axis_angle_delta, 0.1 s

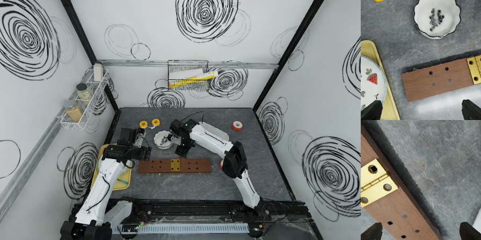R 307 31 102, 4 2 -100, 88 -48 2, 87. L 249 262 199, 49 -12 -86, -22 -98 1, 89. Camera -122 74 900, 64 -2 -77, 0 -100 2

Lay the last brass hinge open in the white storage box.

right position: -2.2 2.1 -0.5; rotation: 0.11 0.06 0.99 14.1; gripper: 8.8
left position: 0.0 0.0 0.0; gripper: 9.0
